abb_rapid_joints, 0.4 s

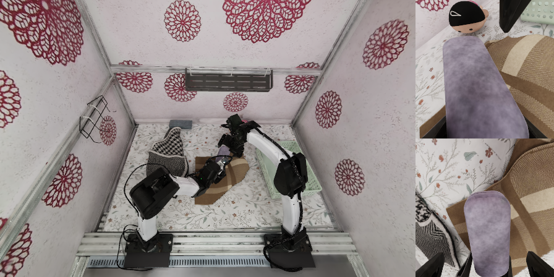R joints 27 120 111 -62 -11 55, 411 -53 152, 20 29 -94, -40 -85 -35, 88. L joints -48 105 46 27 -18 13, 351 -7 87, 77 -40 -49, -60 -72 -35, 65. Camera -131 63 902, 64 -1 -77, 0 -100 2
T_ROB_R: MoveAbsJ [27.0,120.4,110.8,-62.0,-10.5,55.3], vmax, fine, tool0;
T_ROB_R: g_MoveTo 87.5;
T_ROB_L: MoveAbsJ [-48.0,105.4,46.3,27.4,-17.5,12.8], vmax, fine, tool0;
T_ROB_L: g_MoveTo 65.4;

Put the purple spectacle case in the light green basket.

T_ROB_R: MoveAbsJ [26.9,126.5,109.8,-56.6,-11.2,50.2], vmax, fine, tool0;
T_ROB_R: g_MoveTo 88.8;
T_ROB_L: MoveAbsJ [-48.1,104.8,46.1,28.6,-17.0,12.8], vmax, fine, tool0;
T_ROB_L: g_MoveTo 25.3;
